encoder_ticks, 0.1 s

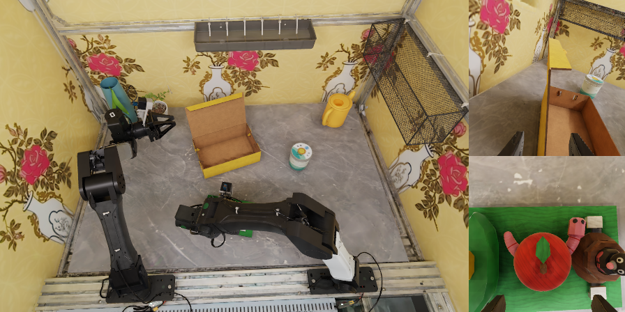R joints 72 119 91 -62 29 86, 197 43 68, 46 -16 -88, -25 -97 4, 68. L joints 10 134 86 47 83 -13, 530 231 174, 30 -95 0, -92 -29 24, 35. Camera -122 11 919, 55 0 -84, -3 -100 -2
2867,3408,3081,1347,2377,3030,68,2161,3571,3029,2583,2990,1898,35

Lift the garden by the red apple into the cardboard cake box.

2847,3414,3053,1414,2378,2989,68,2161,3571,3029,2583,2989,1898,36
